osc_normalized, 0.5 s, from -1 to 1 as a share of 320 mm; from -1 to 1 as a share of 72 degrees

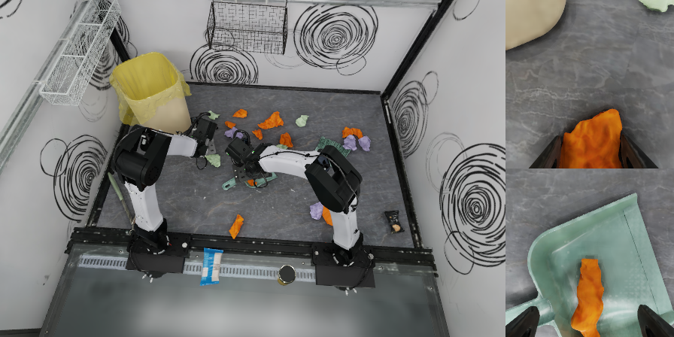R 276 14 43, 34 8 -94, 27 -96 2, 85. L 398 222 14, 55 18 -81, 31 -95 0, 49. Camera -198 -13 945, 48 2 -88, 6 -100 1

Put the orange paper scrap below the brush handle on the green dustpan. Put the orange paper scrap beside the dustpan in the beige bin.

[0.302, -0.193, 0.078, 0.024, -0.046, -0.098, -0.84, -0.041, 0.016, 0.140, 0.025, 0.046, -0.004, 0.86]
